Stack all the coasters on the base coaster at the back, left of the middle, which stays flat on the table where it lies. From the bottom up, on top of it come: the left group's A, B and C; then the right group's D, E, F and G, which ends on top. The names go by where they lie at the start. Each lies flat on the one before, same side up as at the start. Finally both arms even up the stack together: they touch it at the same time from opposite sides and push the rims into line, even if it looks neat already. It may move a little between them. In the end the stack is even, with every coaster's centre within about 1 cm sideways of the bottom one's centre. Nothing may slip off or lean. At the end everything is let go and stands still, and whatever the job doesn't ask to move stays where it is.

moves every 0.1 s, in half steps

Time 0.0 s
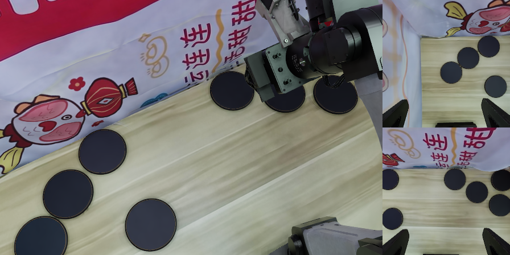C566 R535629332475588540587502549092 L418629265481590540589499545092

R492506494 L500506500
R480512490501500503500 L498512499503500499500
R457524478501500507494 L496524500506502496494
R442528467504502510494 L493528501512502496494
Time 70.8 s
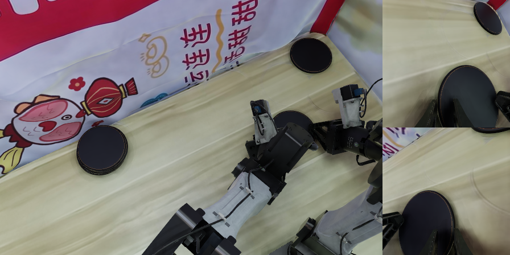C566 R574701337447565555585542533021 L551701333525566571591458507021

R457462493500494511500 L520414472499516487500
R452468491499494513500 L514420471499516487500
R446474488499494513500 L508436471498516488500
R451484488496494514500 L512448472498516488500
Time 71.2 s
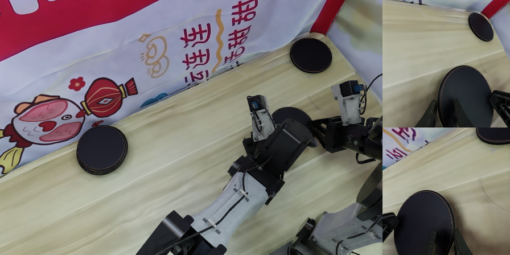C566 R571696336447564555585541534021 L548694332525565572590457507021

R454486490496494514500 L515454474498518488500
R462492493497494512500 L523460475498518488500
R467496495499494513500 L528462479498518488500
R469498496499494513500 L531464478498518488500
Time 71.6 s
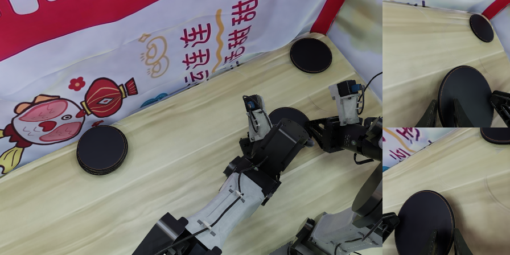C566 R569695336447564555585542533021 L547693331525566571590457507021

R469498496499494513500 L531464478500518489500
R471498497499494513500 L531464478500516489500
R471496497499494513500 L533462479500516489500
R475496498500494511500 L533464483500516489500
R477496499500494511500 L533472483498516488500
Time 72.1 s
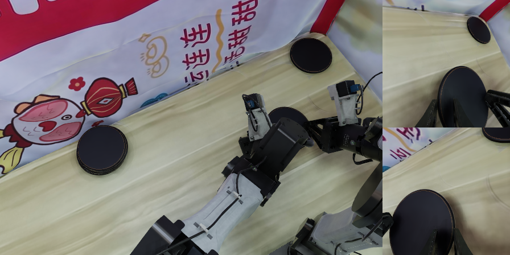C566 R569695336446565554584542533021 L546691331526565572590457506021

R477496499500494511500 L533484483498516490500
R477496497500494511500 L534488482495514491500
R477496497500496511500 L534490482495514491500
R479496498501496509500 L534490482495514491500
R476502501499496508500 L528496486497514492500
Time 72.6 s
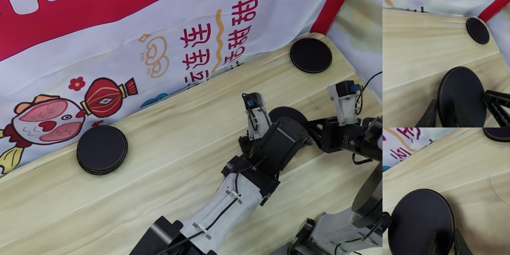C566 R569695336446565554584543533021 L546690331526564572590457506021

R473508502497496507500 L522502490497512492500
R450504501499494508500 L499500487497510492500
R431498495498492510500 L480498481495508491500
R400486491499490513500 L452494476495508491500
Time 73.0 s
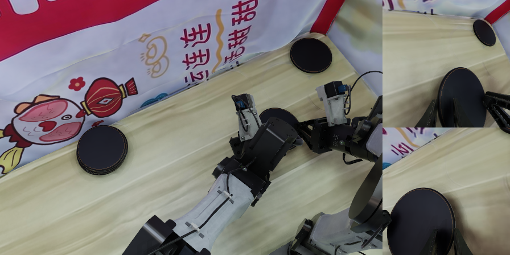C566 R562696335445566552584542535021 L540691331524565572590457508021

R384476493501490513500 L436486476498508490500
R368474488498490514500 L423486472497506492500
R361474485494490515500 L417490470497508492500
R359474485491492516500 L415492469497508492500
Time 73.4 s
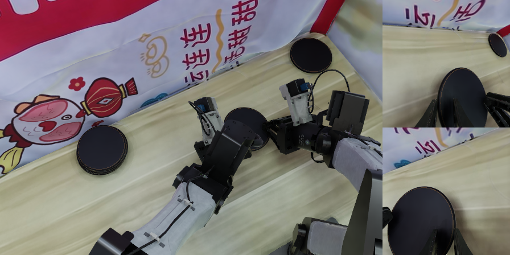C566 R542693334441564549580539544021 L519689329519564575589456514021

R359474485491492516500 L415494469497510492500
R354466496494494515500 L417496470497510492500
R354454508496494514500 L419496471497512492500
R352454506496496514500 L424496470497512492500
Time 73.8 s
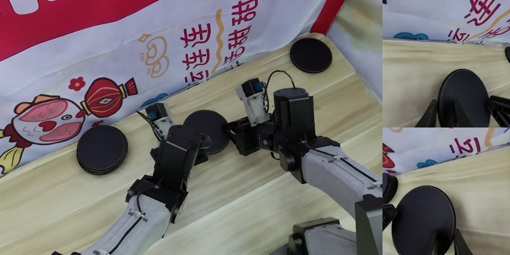C566 R519690332437564544577541550021 L497687326513563576588457521021

R351452509498496514500 L427496472497514492500
R348452510501496513500 L427496472498514490500
R345452509501496513500 L429498473498516490500
R343452508503494514500 L429498473498516490500
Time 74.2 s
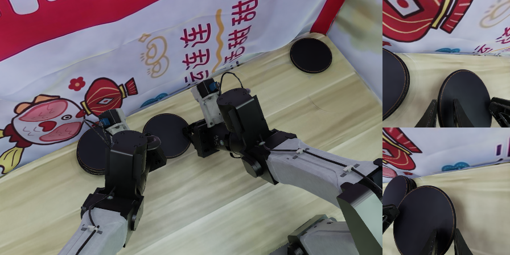C566 R497689330435565540574542552021 L475686323508564577587457526021

R341450507503494514500 L430498475498518490500
R342450505505494515500 L434500477498518488500
R342452505505494513500 L438502476498518488500
R354456502505494513500 L452510476498518488500
